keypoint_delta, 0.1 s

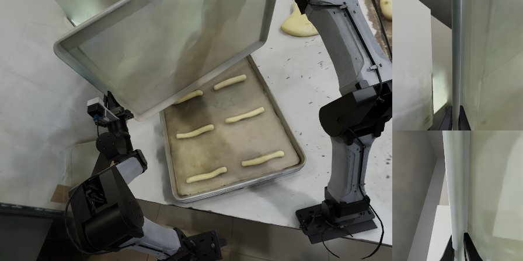R 72 204 624, -48 -12 87, -6 99 10, 12. L -393 425 398, -24 -38 90, 96 3 27, 8. Camera 732, -21 86 47, 97 24 0

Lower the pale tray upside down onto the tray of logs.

R500502502499507501500498499 L500503501534502510464500490
